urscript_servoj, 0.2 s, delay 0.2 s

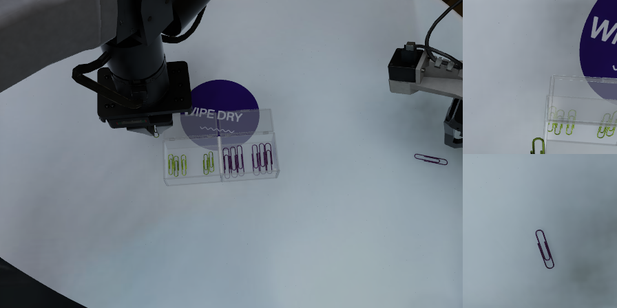R joints 7 88 67 -70 1 -51, 253 -276 100, -3 -2 -100, 86 -52 -2, 24. L joints -36 111 90 -72 1 -41, 285 107 82, -6 4 -100, 9 -99 -5, 7. Camera 55 18 567, 36 -2 -93, -4 -100 0
servoj([0.1251, 1.5308, 1.1638, -1.2196, 0.0239, -0.8965]) # right
rq_move(190) # right
servoj([-0.6257, 1.9371, 1.5705, -1.2616, 0.0150, -0.7149]) # left
rq_move(236) # left

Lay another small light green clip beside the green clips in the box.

servoj([0.0706, 1.5458, 1.0537, -1.0782, 0.0112, -1.1763]) # right
rq_move(189) # right
servoj([-0.7716, 1.8992, 1.5380, -1.2109, 0.0126, -0.8364]) # left
rq_move(246) # left
